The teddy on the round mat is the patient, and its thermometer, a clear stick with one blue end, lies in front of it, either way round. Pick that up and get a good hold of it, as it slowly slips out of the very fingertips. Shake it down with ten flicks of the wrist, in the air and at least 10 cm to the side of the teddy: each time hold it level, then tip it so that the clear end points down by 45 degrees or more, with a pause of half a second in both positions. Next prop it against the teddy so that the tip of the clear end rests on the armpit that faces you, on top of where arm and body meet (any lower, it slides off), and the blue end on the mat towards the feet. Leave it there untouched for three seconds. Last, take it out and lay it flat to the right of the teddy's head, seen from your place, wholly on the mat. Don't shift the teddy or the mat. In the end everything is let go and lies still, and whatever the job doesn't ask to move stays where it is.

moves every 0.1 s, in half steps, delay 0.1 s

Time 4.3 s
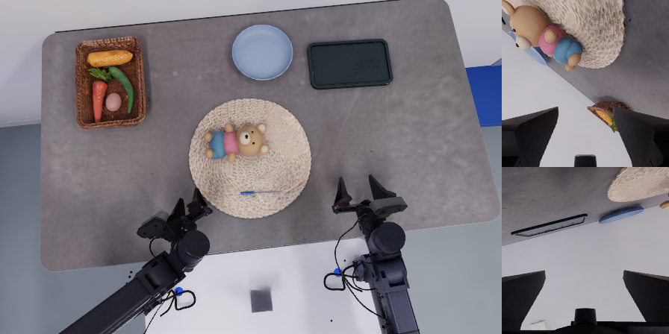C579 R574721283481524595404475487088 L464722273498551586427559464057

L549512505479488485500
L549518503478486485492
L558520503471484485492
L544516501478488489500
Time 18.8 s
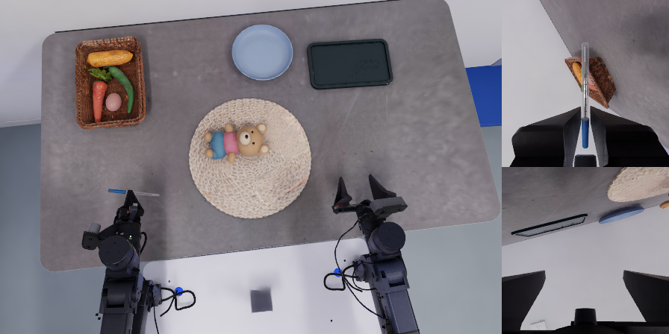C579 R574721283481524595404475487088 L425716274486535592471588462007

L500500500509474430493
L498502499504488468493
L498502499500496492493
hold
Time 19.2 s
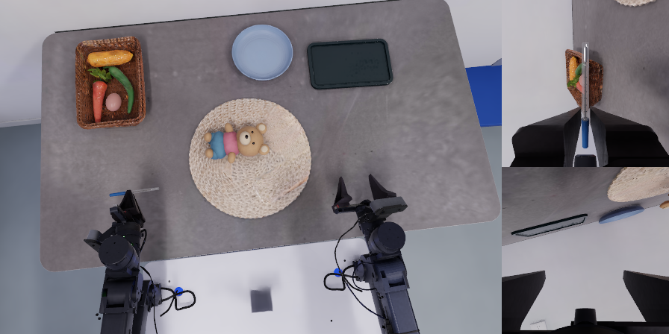C579 R574721283481524595404475487088 L426716274486535592503594465007

hold
hold
hold
hold
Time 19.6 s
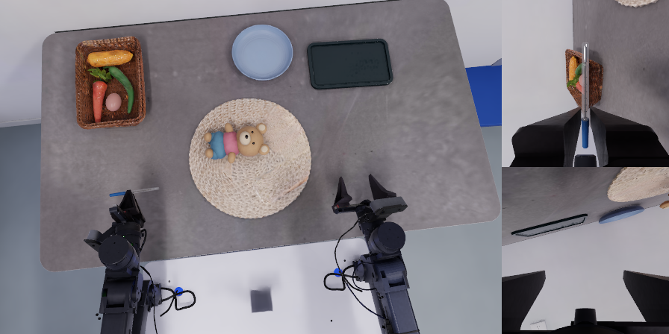C579 R574721283481524595404475487088 L426716274486535592504594465007

L500502500495514538493
L500500500487528576493
L500500500483538602493
L500500500483540608493
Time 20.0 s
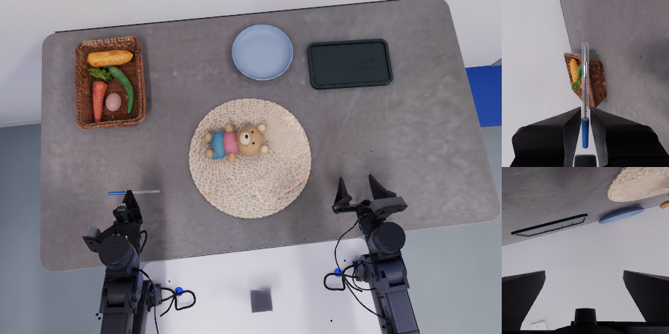C579 R574721283481524595404475487088 L425716274486536592466586461007

L500496500485540610493
L500494500485540610493
L500496500490526572493
L499496502496512532493
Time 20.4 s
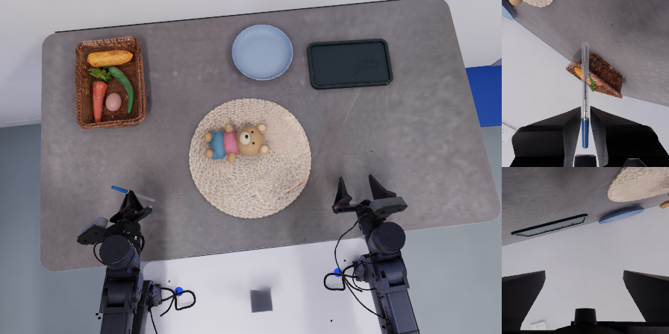C579 R574721283481524595404475487088 L425716274485536592417546469007

L499496502499504510493
L499494502
L500494500
L502494501
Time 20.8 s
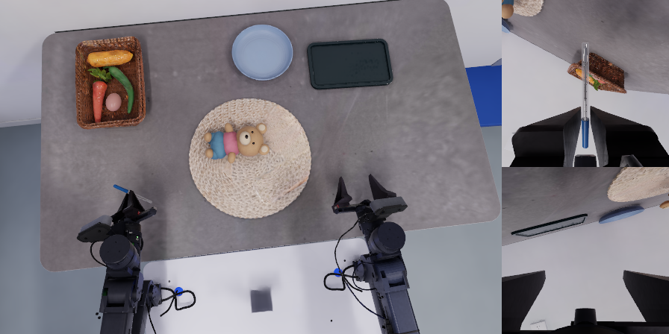C579 R574721283481524595404475487088 L425716274485536592415542470007

L502496501
hold
L500498500505486462493
L500500500511472422493
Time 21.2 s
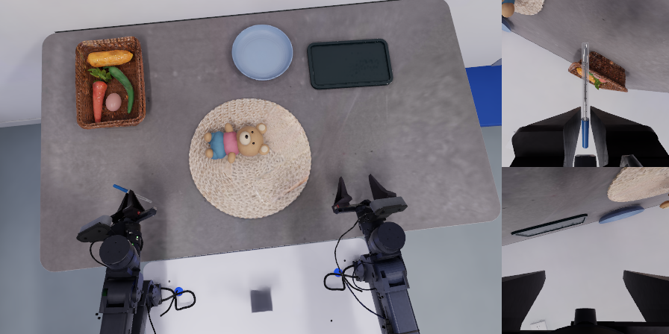C579 R574721283481524595404475487088 L425716274485536592418547469007

L500500500517464398493
L502502501517462392493
L502502501517460390493
L500504500517460390493
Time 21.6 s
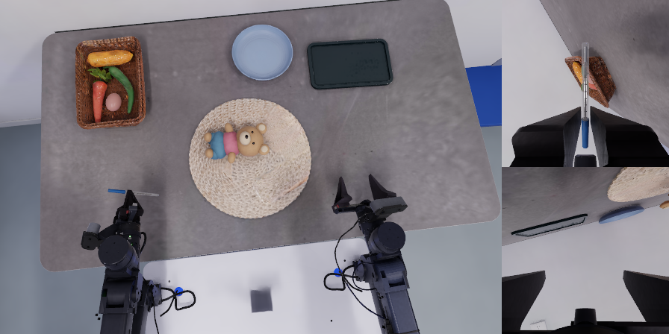C579 R574721283481524595404475487088 L425715274486535592471588462007

L500504500510474428493
L501504498504488468493
L503506499501496490493
L501504498
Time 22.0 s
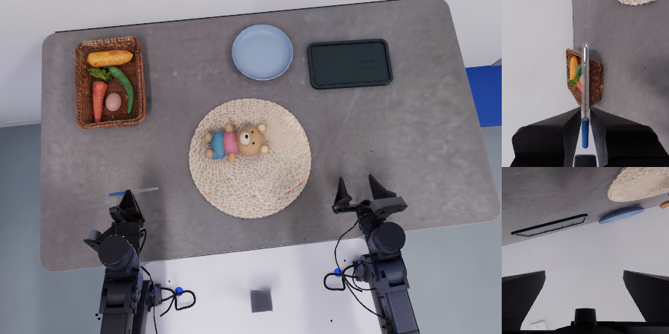C579 R574721283481524595404475487088 L426715274486535593503594465007

L498504499
L498506499
L498506499
hold
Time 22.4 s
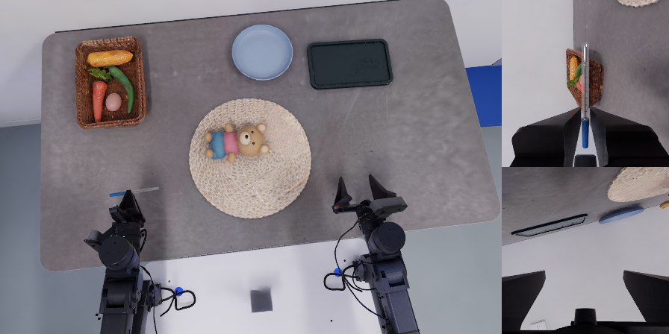C579 R574721283481524595404475487088 L426716274486535592504594465007

hold
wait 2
L500500500492514539493
L500500500487530577493
L500498500483538602493
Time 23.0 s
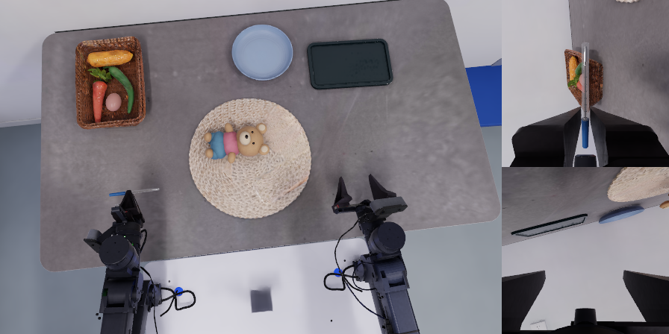C579 R574721283481524595404475487088 L425717274485536592483591462007

L502496501483542608493
L504496501483542610493
L504496501485542610493
L502494501490528572493
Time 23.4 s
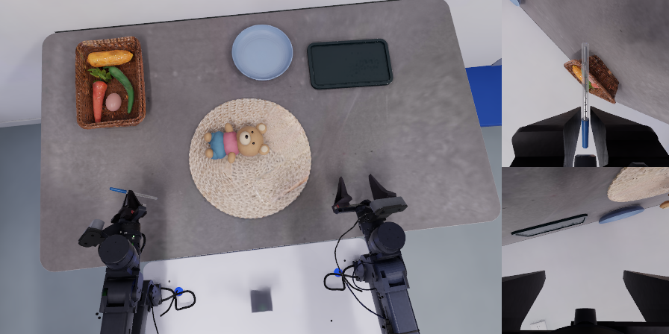C579 R574721283481524595404475487088 L425717274485537592423555466007

L500494500496512532493
L502494501500504508493
L502494501
L502494501
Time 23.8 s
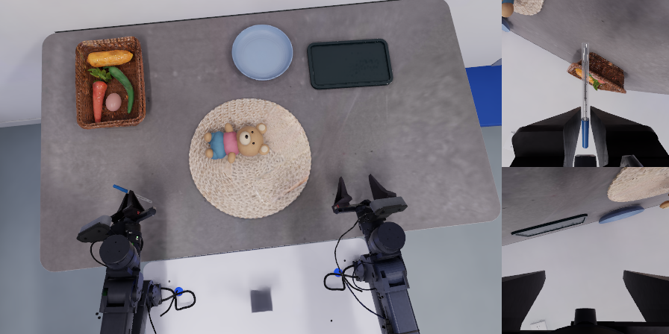C579 R574721283481524595404475487088 L425716274485537592415543469007

L502494501
L502494501
hold
L502498501507488463493
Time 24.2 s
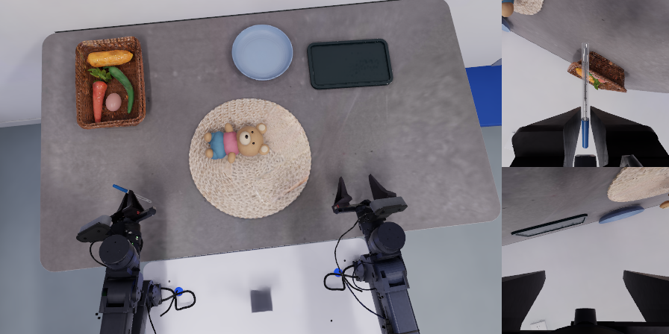C579 R574721283481524595404475487088 L425716274485536592415542470007

L502500501513472424493
L500500500517462398493
L498502499517460392493
L498502499517460390493
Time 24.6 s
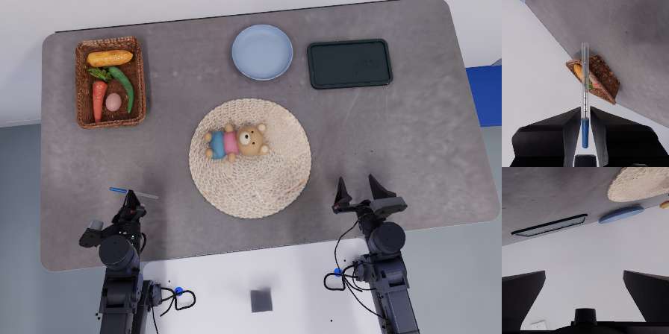C579 R574721283481524595404475487088 L425715274486535592455581462007

L500504500515460390493
L498504499509474430493
L498506499504488468493
L498506499501496490493
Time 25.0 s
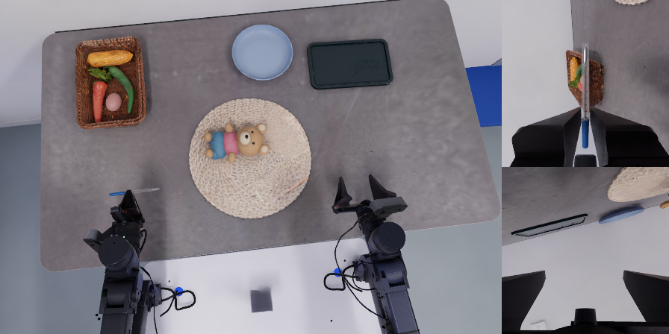C579 R574721283481524595404475487088 L426715274486535593502594465007

L500504500
L500504500
L498504499
L498504499
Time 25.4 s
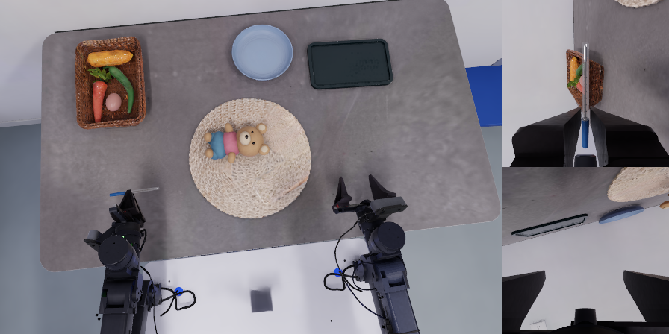C579 R574721283481524595404475487088 L426716274486535593504594465007

hold
L500502500495514538493
L500502500489528578493
L500500500483536602493
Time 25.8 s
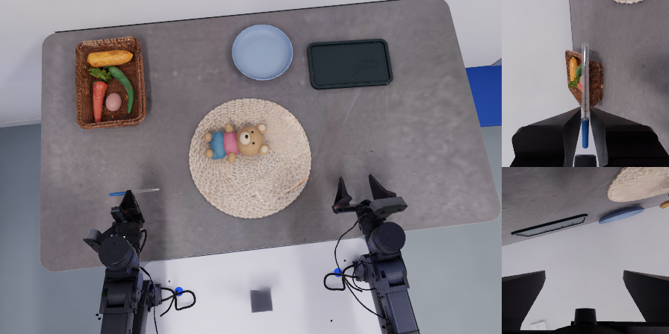C579 R574721283481524595404475487088 L425716274486535593483591463007

L500500500483538608493
L498498499483540610493
L498496499483540610493
L500496500490526572493
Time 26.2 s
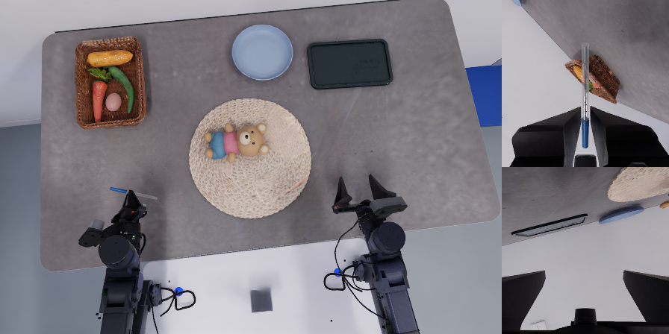C579 R574721283481524595404475487088 L425716274486536592423555467007

L500496500496512534493
L499496502499504510493
L499496502
L500496500
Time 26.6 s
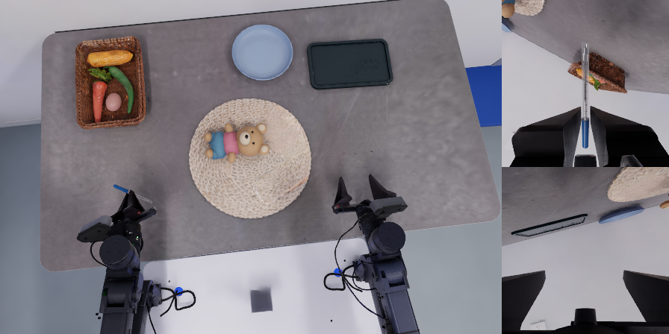C579 R574721283481524595404475487088 L425716274485537592415543470007

L502494501
L500496500
hold
L500498500505486462493
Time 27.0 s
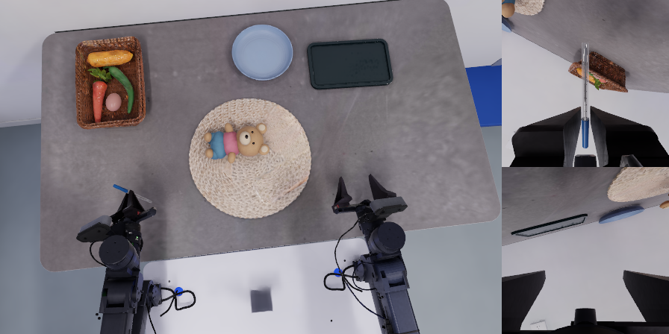C579 R574721283481524595404475487088 L425716274486536592414542470007

L500498500511472424493
L500500500515462398493
L500502500517460392493
L500502500517460390493
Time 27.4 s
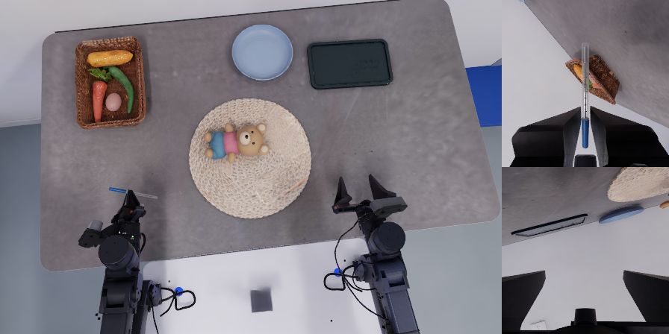C579 R574721283481524595404475487088 L425716274486536592447576462007

L500502500517460390493
L500504500510474428493
L498506499504486468493
L498506499500496492493
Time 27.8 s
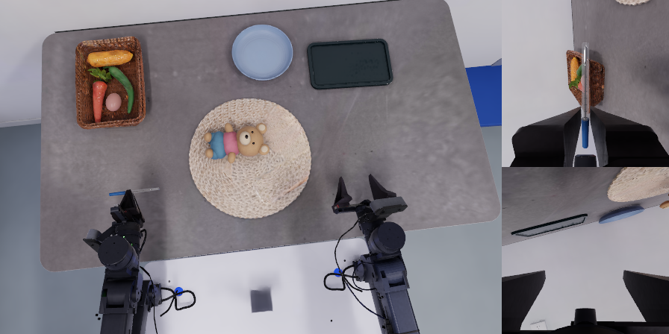C579 R574721283481524595404475487088 L426715274486535593502594465007

L498506499
L499506497
L499508497
L499506497
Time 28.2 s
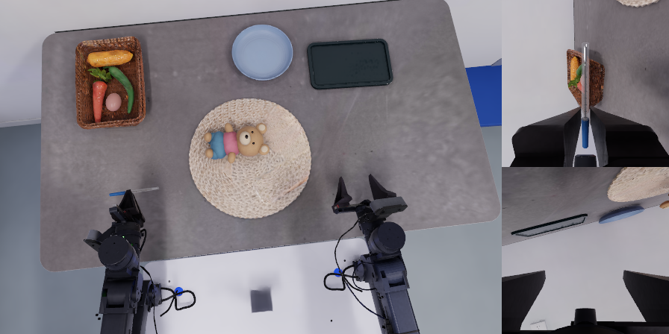C579 R574721283481524595404475487088 L426715274486535593503594465007

L500504500
hold
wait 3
L500500500493512537493
L500500500488526574493
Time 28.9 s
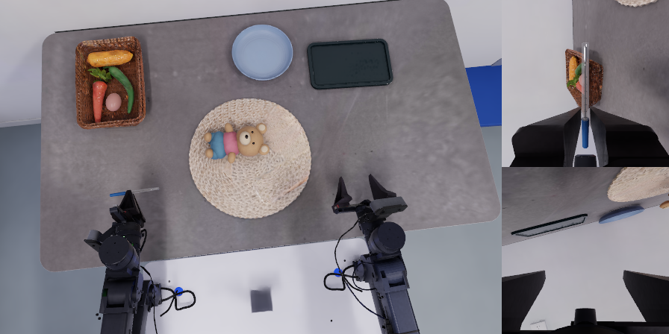C579 R574721283481524595404475487088 L426716274486536592497593464007

L498500499484536600493
L500496500484540606493
L500496500483540608493
L500496500483540608493
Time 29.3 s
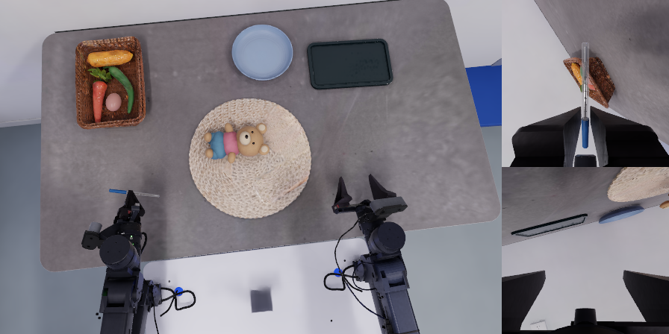C579 R574721283481524595404475487088 L425717274485536592437568463007

L499494502491526570493
L499494502496514532493
L499492502499504510493
L502492501
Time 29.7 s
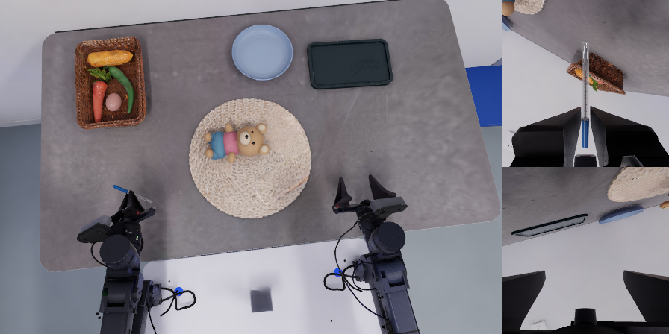C579 R574721283481524595404475487088 L424716274485537592416544469007

L502492501
L500494500
L499496502
L500498500
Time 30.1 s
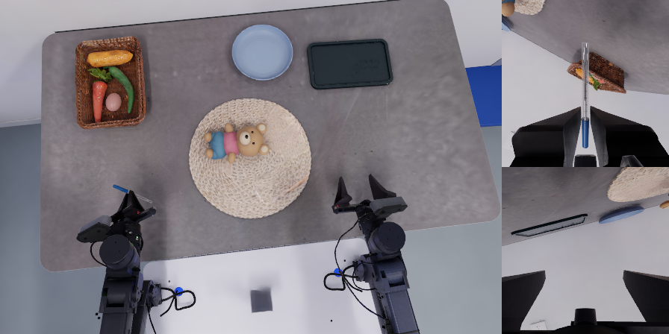C579 R574721283481524595404475487088 L425716274485537592415543469007

L502498501507488463493
L502498501513472424493
L502498501516464400493
L500500500518460395493
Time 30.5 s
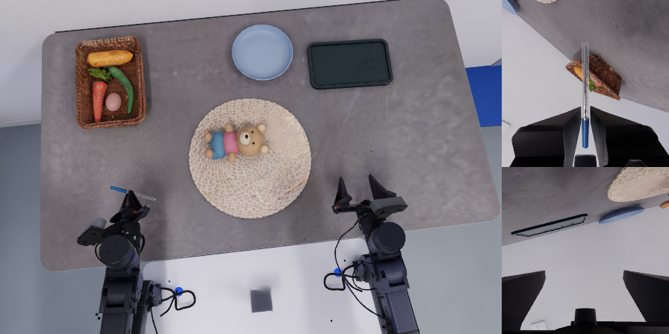C579 R574721283481524595404475487088 L425716274486536592434566464007

L500500500517460392493
L500502500517460392493
L500504500511474430493
L500504500504488466493
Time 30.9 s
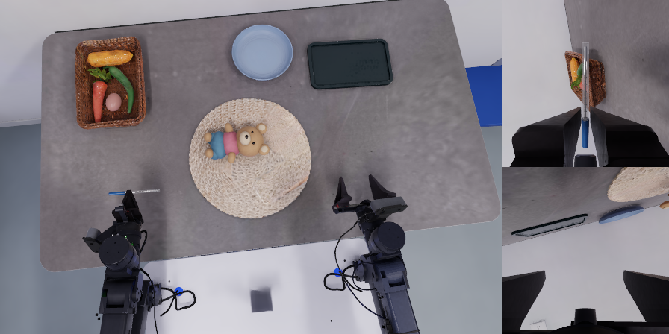C579 R574721283481524595404475487088 L426715274486535592499593464007

L500504500501496490493
L500506500
L500506500
L498506499
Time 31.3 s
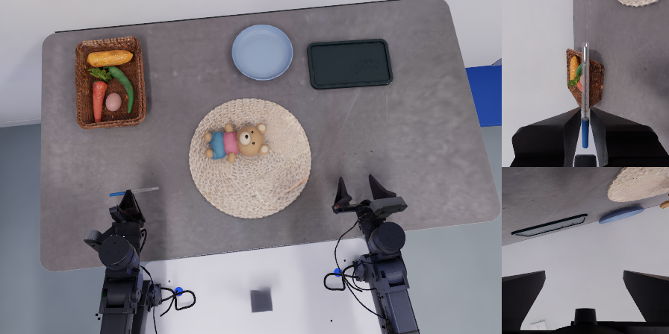C579 R574721283481524595404475487088 L426715274486535593503594465007

L498506499
L500504500
L500502500493514537493
L500500500487528576493
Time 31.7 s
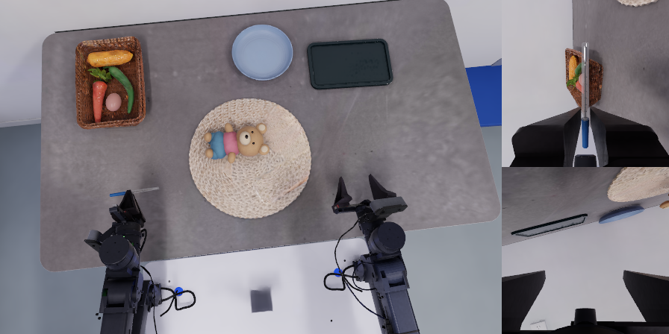C579 R574721283481524595404475487088 L426716274486536592498593464007

L500500500484538600493
L500498500484540606493
L500496500483540608493
L500496500483540608493
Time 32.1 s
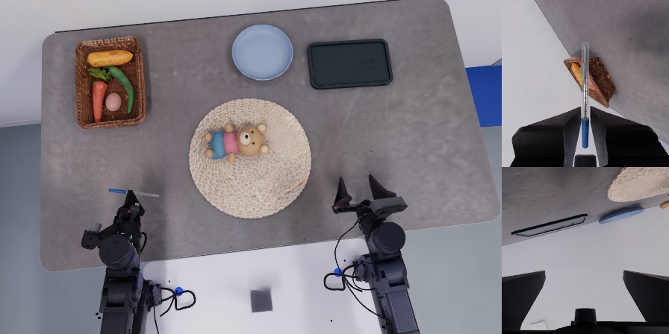C579 R574721283481524595404475487088 L425716274486536592437568463007

L500496500491526570493
L500496500496512532493
L500496500499504510493
hold
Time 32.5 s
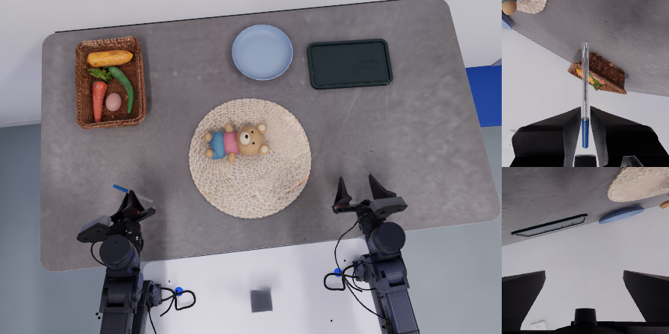C579 R574721283481524595404475487088 L425716274486536592416545469007

hold
L500496500
L500496500
L500496500
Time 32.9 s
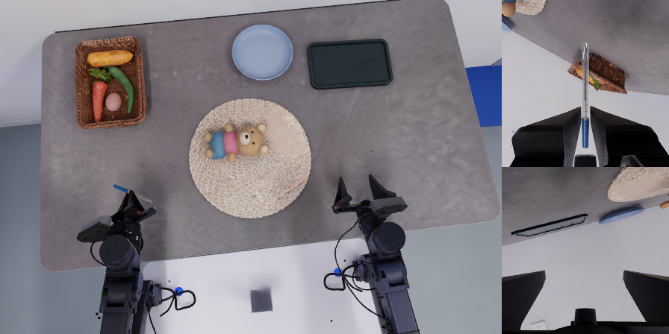C579 R574721283481524595404475487088 L425716274486536592415544470007

L500498500507486463493
L500498500513472424493
L500500500516464400493
L500502500516462394493
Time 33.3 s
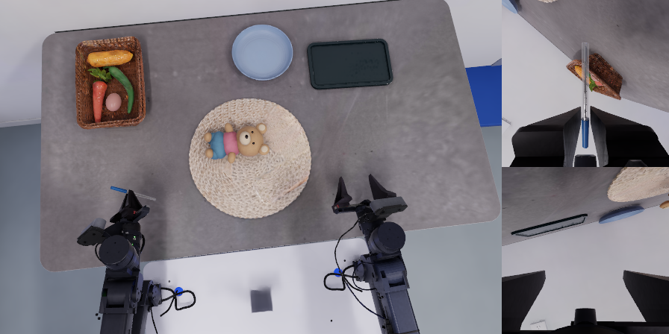C579 R574721283481524595404475487088 L425716274486536592441572463007

L500502500517460392493
L500504500517460392493
L500504500509474430493
L500504500504488468493
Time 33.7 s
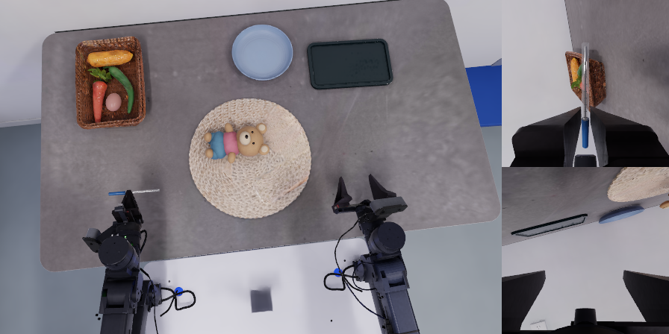C579 R574721283481524595404475487088 L426715274486535593500593464007

L500504500500496492493
hold
L498504499
L498504499
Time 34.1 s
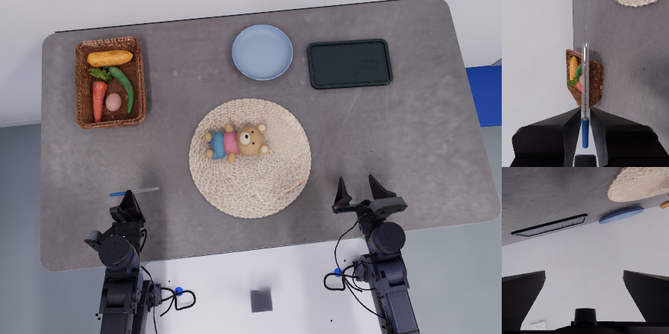C579 R574721283481524595404475487088 L426716274486535592503594465007

hold
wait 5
L500500500495514538493
L500500500489528576493
L500500500483538602493
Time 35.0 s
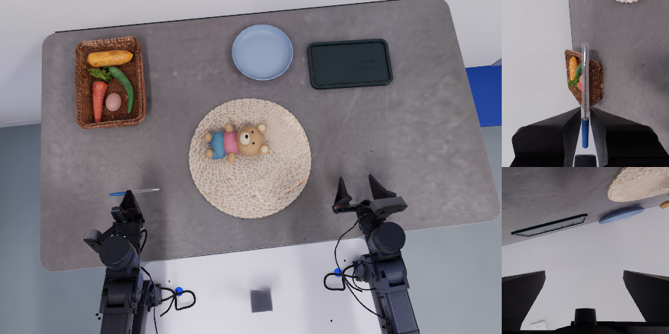C579 R574721283481524595404475487088 L425716274485535592483591462007

L500500500483540608493
L500498500483540610493
L500496500483542610493
L502496501488528572493
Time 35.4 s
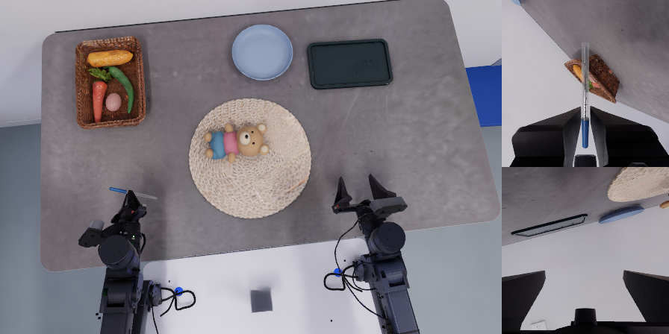C579 R574721283481524595404475487088 L425716274485536592423554466007

L502496501496514532493
L504494501500504508493
L502494501
L502496501
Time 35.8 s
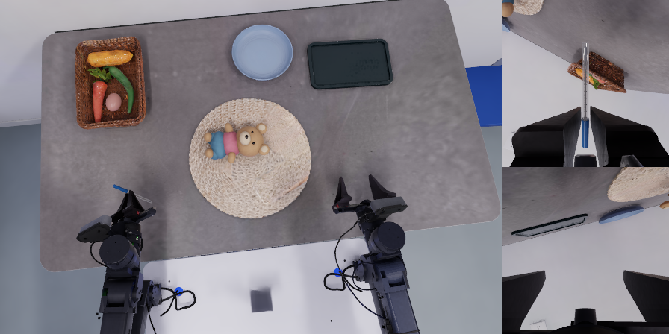C579 R574721283481524595404475487088 L425716274485536592415543469007

L502494501
L502496501
hold
L502498501507488463493
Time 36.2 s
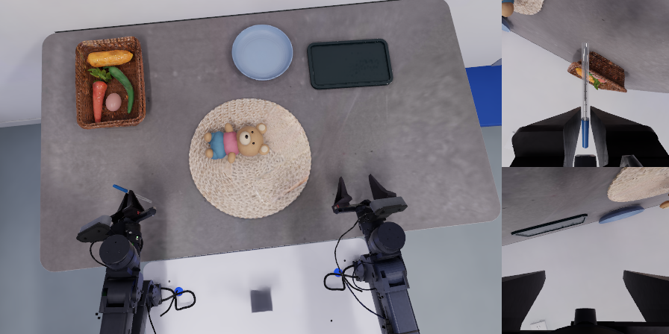C579 R574721283481524595404475487088 L425716274485536592415542469007

L502498501513474424493
L500500500517464398493
L500500500517460392493
L500502500517460390493
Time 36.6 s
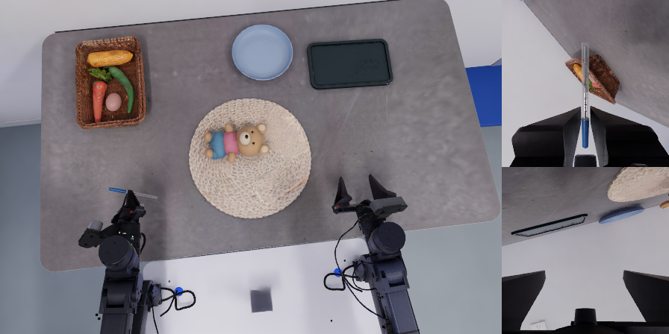C579 R574721283481524595404475487088 L425715274486535592455581462007

L500504500515460390493
L500504500510474428493
L500504500504488468493
L500504500501496490493
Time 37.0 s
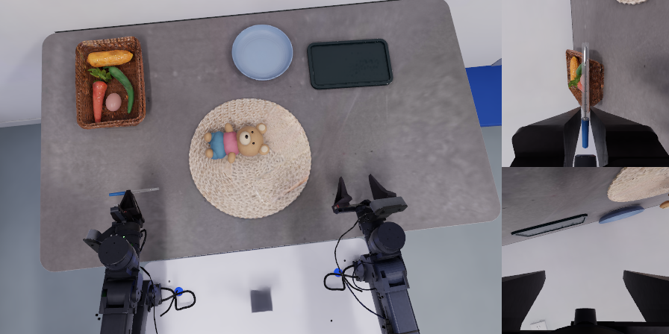C579 R574721283481524595404475487088 L426715274486535592501593464007

L500504500
L500504500
L500506500
L498506499
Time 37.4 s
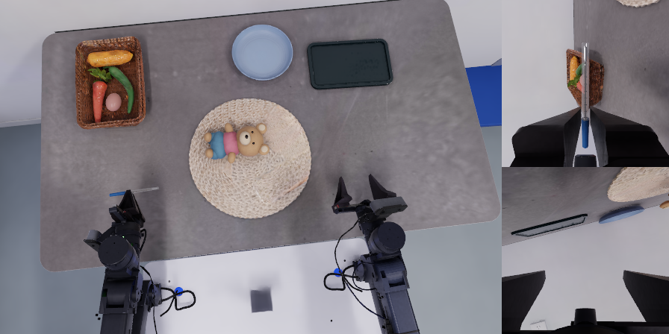C579 R574721283481524595404475487088 L426716274486535593504594465007

L498504499
L500502500494514540493
L500500500489528578493
L500500500483538602493
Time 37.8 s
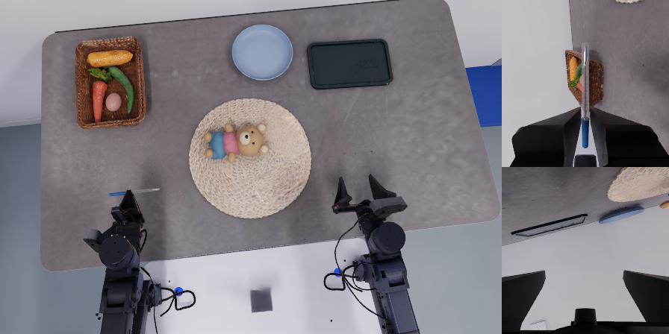C579 R574721283481524595404475487088 L425716274486535592483591462007

L500500500483540608493
L500498500483540610493
L500496500483540610493
L500496500490526572493
